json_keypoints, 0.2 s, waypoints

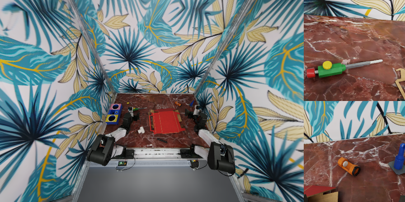R 356 -339 174, 97 3 -25, 0 -99 -14, 92. L 353 224 125, 91 -19 -37, -14 -98 16, 86. Camera -105 62 890, 63 -2 -78, -1 -100 2
{"right": {"points": [240.3, -342.7, 205.0, 356.6, -283.6, 182.2, 356.1, -394.5, 166.8]}, "left": {"points": [244.1, 246.6, 169.9, 345.6, 171.9, 133.2, 360.4, 275.9, 116.7]}}

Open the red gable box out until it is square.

{"right": {"points": [236.0, -344.6, 217.1, 337.7, -272.3, 181.5, 346.2, -365.7, 151.9]}, "left": {"points": [219.9, 224.8, 166.0, 321.2, 155.3, 131.5, 328.0, 235.5, 99.0]}}
